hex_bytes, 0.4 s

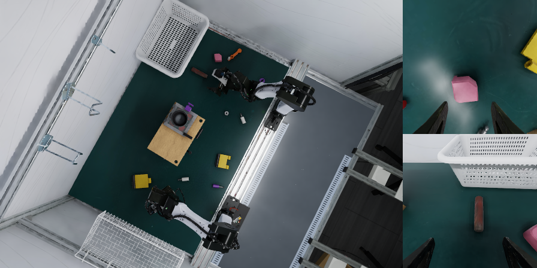R 61 1311 338, -83 46 30, 37 7 92, 92. L -168 1325 -258, -21 97 -8, -52 -5 85, 59. Camera 1378, 0 100 4, 100 0 0

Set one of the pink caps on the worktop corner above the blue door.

8008008008008008000008017FE7F88017F9804588
